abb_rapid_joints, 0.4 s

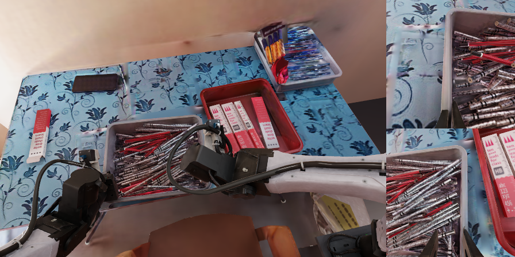R joints 62 115 86 -32 32 61, 303 -16 108, 65 12 -75, -5 -98 -20, 29. L joints -30 84 27 14 -15 -21, 326 264 56, 75 -13 -64, -8 -99 10, 3. Camera 44 63 709, 51 -10 -86, -19 -98 0
T_ROB_R: MoveAbsJ [61.8,114.8,85.8,-32.5,31.7,60.6], vmax, fine, tool0;
T_ROB_R: g_MoveTo 28.6;
T_ROB_L: MoveAbsJ [-30.2,83.6,26.7,14.5,-15.2,-20.9], vmax, fine, tool0;
T_ROB_L: g_MoveTo 3.2;

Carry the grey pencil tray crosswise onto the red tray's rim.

T_ROB_R: g_MoveTo 28.4;
T_ROB_L: MoveAbsJ [-29.2,82.6,26.1,14.1,-15.3,-21.6], vmax, fine, tool0;
T_ROB_L: g_MoveTo 0.0;
